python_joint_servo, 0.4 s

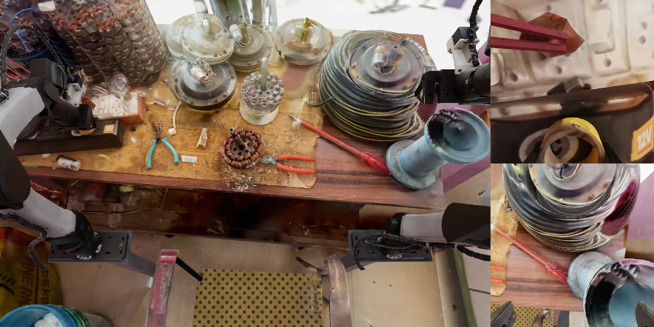R joints -12 78 98 -85 -5 -11, 276 -443 308, 44 0 -90, 0 -100 0, 93. L joints 9 93 64 -48 2 9, 329 444 85, 23 -1 -97, -1 -100 1, 44. Camera -149 -19 909, 40 0 -92, 0 -100 -1
right.servo_j([-0.206, 1.358, 1.717, -1.475, -0.088, -0.184])
right.gripper.move(0.093)
left.servo_j([0.156, 1.627, 1.115, -0.832, 0.042, 0.152])
left.gripper.move(0.044)

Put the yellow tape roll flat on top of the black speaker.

right.servo_j([-0.049, 1.285, 1.601, -1.409, -0.076, -0.157])
right.gripper.move(0.070)
left.gripper.move(0.089)
